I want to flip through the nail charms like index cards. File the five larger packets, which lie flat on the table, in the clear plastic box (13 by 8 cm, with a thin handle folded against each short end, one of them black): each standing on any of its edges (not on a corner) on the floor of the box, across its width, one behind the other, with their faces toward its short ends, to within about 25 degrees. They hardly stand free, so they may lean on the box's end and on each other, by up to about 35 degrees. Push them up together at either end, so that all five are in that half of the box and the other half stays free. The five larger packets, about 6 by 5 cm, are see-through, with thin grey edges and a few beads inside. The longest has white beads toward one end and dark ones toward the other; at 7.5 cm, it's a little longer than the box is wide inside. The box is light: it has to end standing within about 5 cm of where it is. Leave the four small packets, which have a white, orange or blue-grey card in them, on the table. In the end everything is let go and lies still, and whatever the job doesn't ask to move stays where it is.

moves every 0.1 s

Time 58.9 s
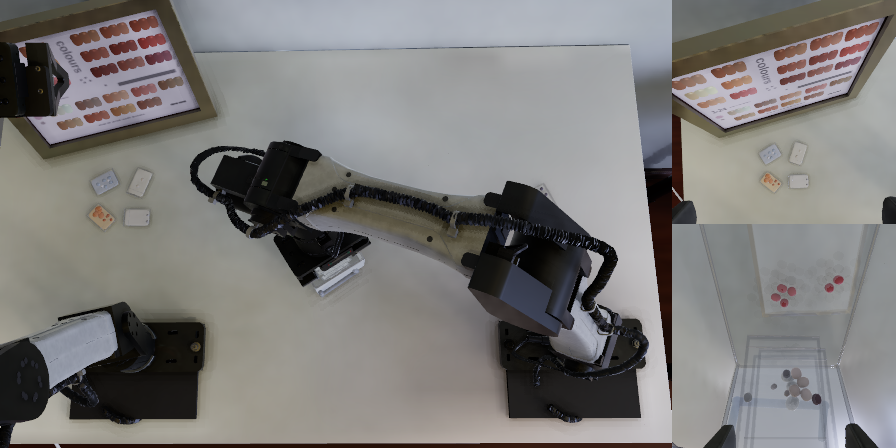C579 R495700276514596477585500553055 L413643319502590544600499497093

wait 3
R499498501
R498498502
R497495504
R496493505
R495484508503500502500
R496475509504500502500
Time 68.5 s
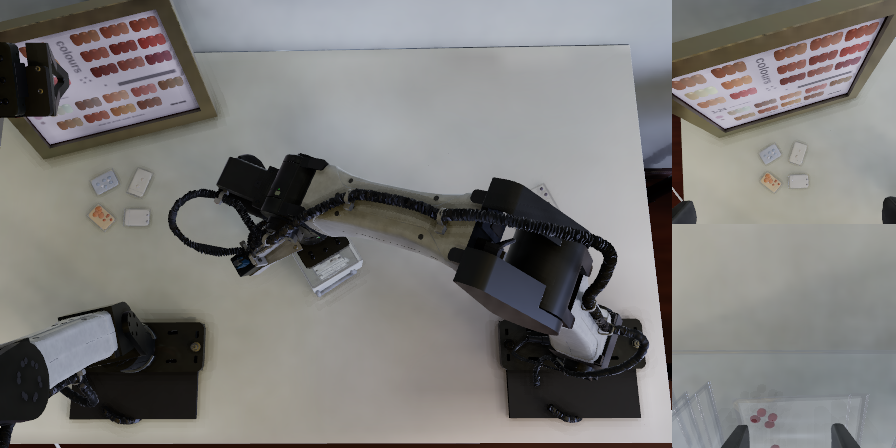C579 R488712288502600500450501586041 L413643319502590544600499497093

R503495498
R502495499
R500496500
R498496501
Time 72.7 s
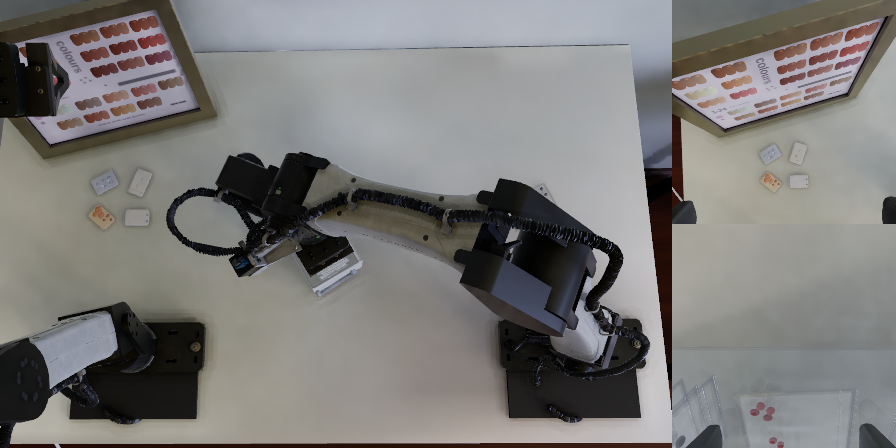C579 R488710287500600500449500586069 L413643319502590544600499497093

R500502504504500501500
R502502502503500500500
R504502501
R505501501
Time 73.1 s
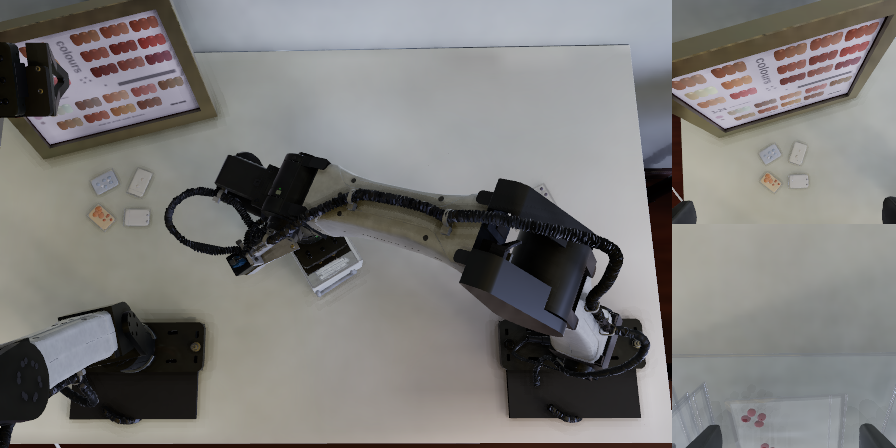C579 R487710288498600500449499586069 L413643319502590544600499497093

R505501500
R505501500
R504500501
R501498501
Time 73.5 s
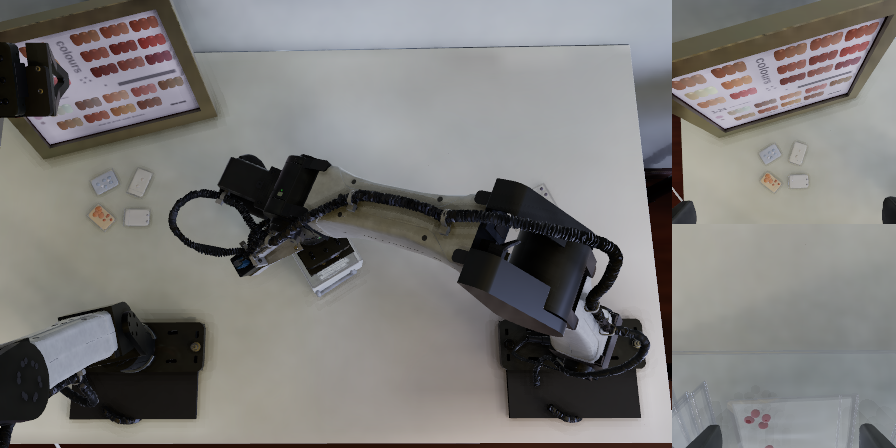C579 R488712288500600501449499586069 L413643319502590544600499497093

R500497501
R499496500
R499496500
R499496500
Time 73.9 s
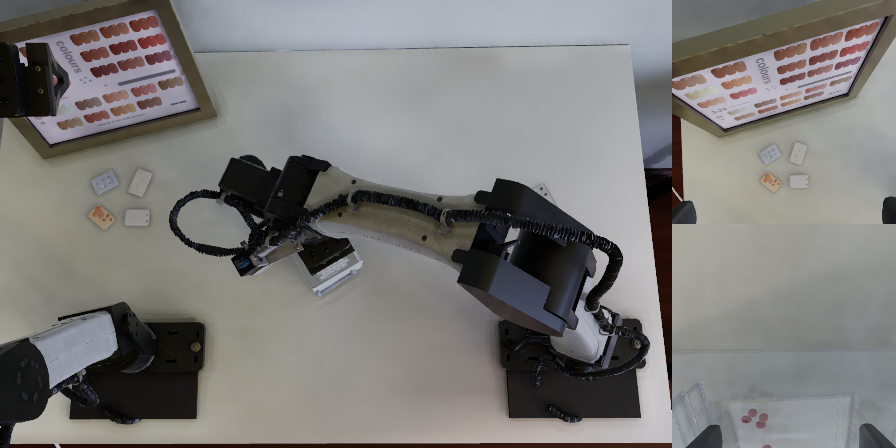C579 R488712288500600502449499586069 L413643319502590544600499497093

R499496500
R499496500
R499497500
hold
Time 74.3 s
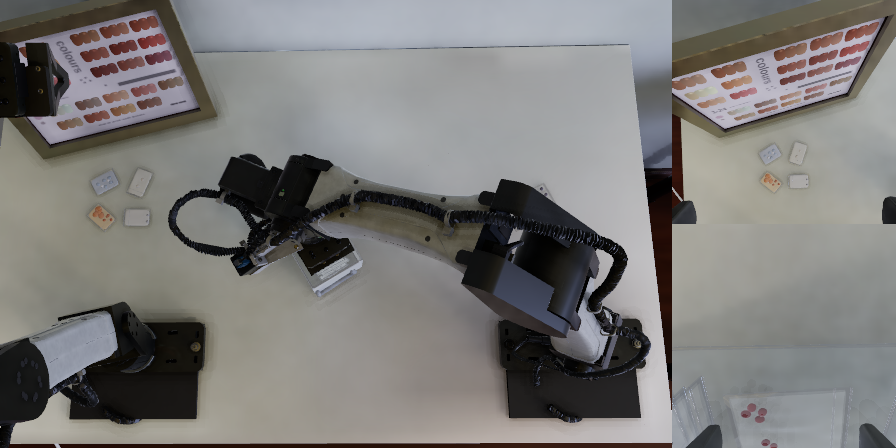C579 R488711288499600502449498586069 L413643319502590544600499497093

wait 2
R500502500
R500503500
R500505500
R500506499
R501507499
R501507499
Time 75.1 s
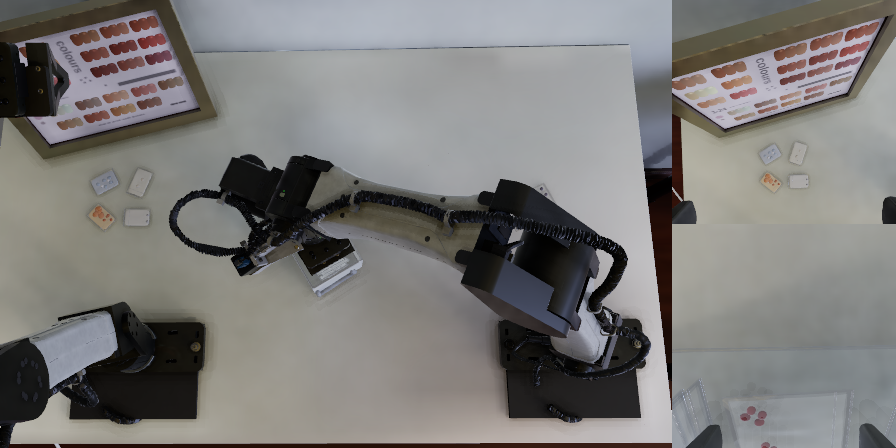C579 R488712288499600502449498586069 L413643319502590544600499497093

R501507499498500499500
R500507499
R500506499
R500506499
R500506499
R500506499
R500506499
R500506499
R500506499
R500506499
R500506499
R500506499
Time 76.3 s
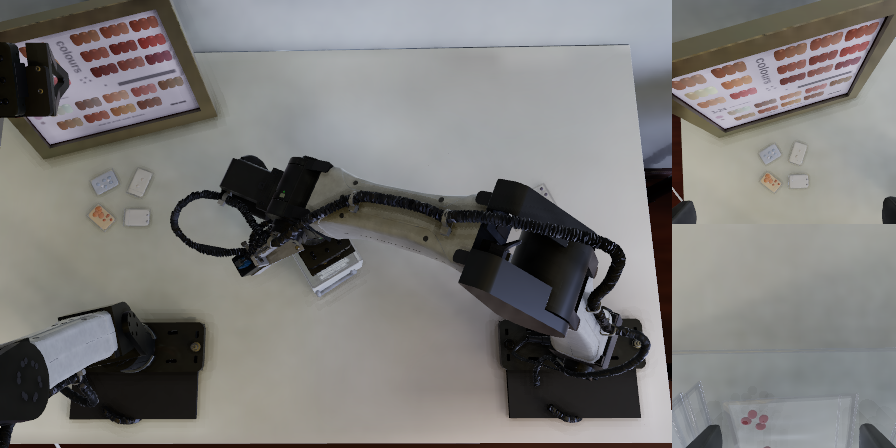C579 R488712288500600502449498586069 L413643319502590544600499497093

R500504499
R499502499
hold
hold
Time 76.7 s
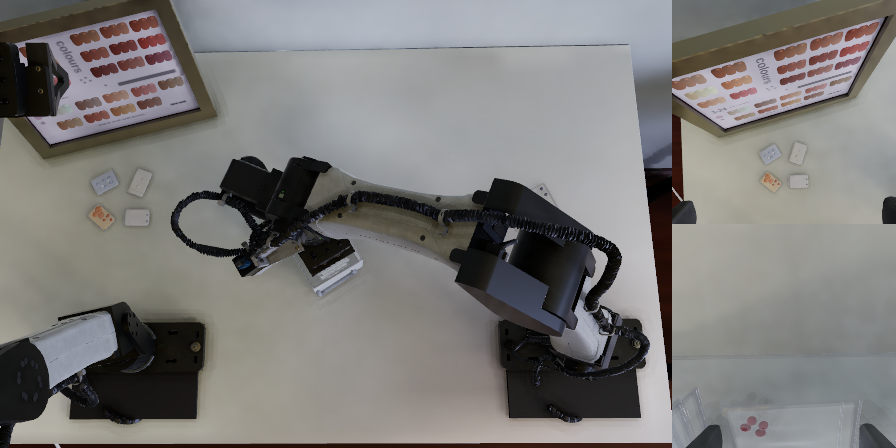C579 R488713288500600502449499586069 L413643319502590544600499497093

R499501499499500500484
R500501499499500499484
R500500500500500499491
R500500500500500499493
